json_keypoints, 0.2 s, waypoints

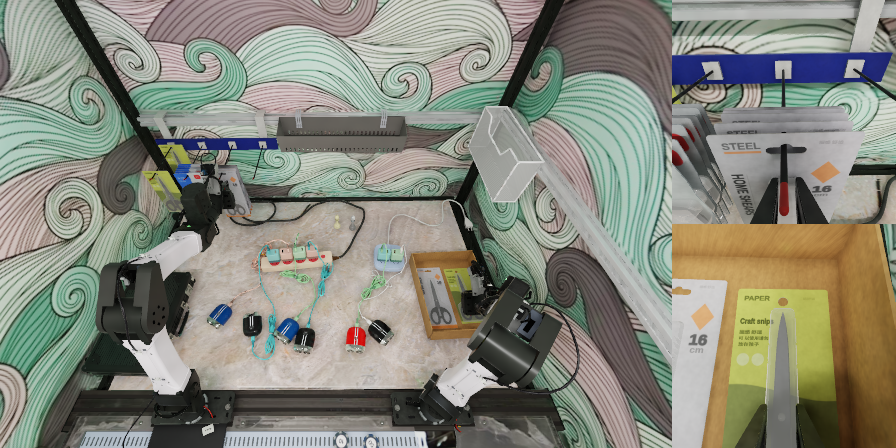R 307 -483 19, 65 3 -76, 7 -100 2, 20. L 576 298 261, 99 0 -16, 0 -100 -2, 12. Camera -108 -69 883, 64 1 -77, 0 -100 -1
{"right": {"points": [229.1, -486.9, 110.4, 305.4, -463.0, 18.7, 308.2, -502.6, 19.4]}, "left": {"points": [457.5, 297.8, 279.9, 576.0, 281.7, 260.9, 576.1, 313.6, 261.4]}}

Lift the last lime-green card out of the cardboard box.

{"right": {"points": [229.6, -487.1, 110.8, 305.6, -466.6, 18.7, 307.8, -500.6, 19.3]}, "left": {"points": [460.2, 297.8, 277.8, 578.7, 284.8, 259.1, 578.7, 310.9, 259.4]}}
